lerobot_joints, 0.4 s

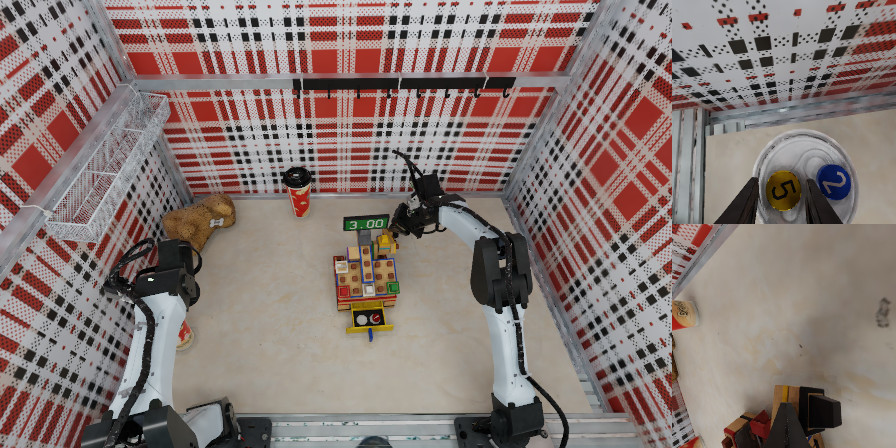R joints 11 138 115 -37 -26 38, 550 -117 73, 35 52 -78, -22 -76 -61, 0. L joints 14 67 57 -60 -40 -59, 208 464 200, 12 68 -72, 98 -17 0, 32. Camera -122 57 899, 64 0 -77, -1 -100 -1
{"right_j1.pos": 11.1, "right_j2.pos": 138.0, "right_j3.pos": 114.8, "right_j4.pos": -37.2, "right_j5.pos": -26.2, "right_j6.pos": 38.2, "right_grip.pos": 0, "left_j1.pos": 13.6, "left_j2.pos": 66.6, "left_j3.pos": 57.0, "left_j4.pos": -59.5, "left_j5.pos": -39.6, "left_j6.pos": -59.1, "left_grip.pos": 35}

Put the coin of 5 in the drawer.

{"right_j1.pos": 11.1, "right_j2.pos": 138.0, "right_j3.pos": 114.8, "right_j4.pos": -37.2, "right_j5.pos": -26.2, "right_j6.pos": 38.2, "right_grip.pos": 0, "left_j1.pos": 13.8, "left_j2.pos": 66.5, "left_j3.pos": 55.7, "left_j4.pos": -57.8, "left_j5.pos": -39.3, "left_j6.pos": -58.2, "left_grip.pos": 34}
